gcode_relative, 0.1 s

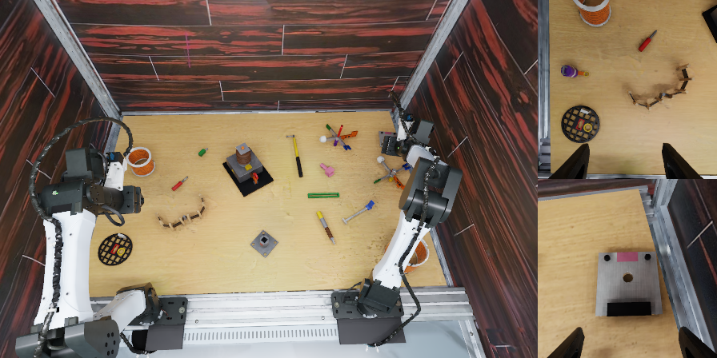R 542 -507 51, 68 -10 -73, -15 -99 -1, 77. L 240 333 235, 41 -1 -91, 2 -100 2, 64. Camera -108 -8 936, 50 -3 -86, -3 -100 1

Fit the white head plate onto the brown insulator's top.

T1 G91 G1 X0.8 Y-0.1 Z-1.3 A-0.1 B0.2 C0.0 S77.4
T2 G91 G1 X-1.0 Y0.4 Z0.1 A-0.1 B0.0 C0.4 S64.7
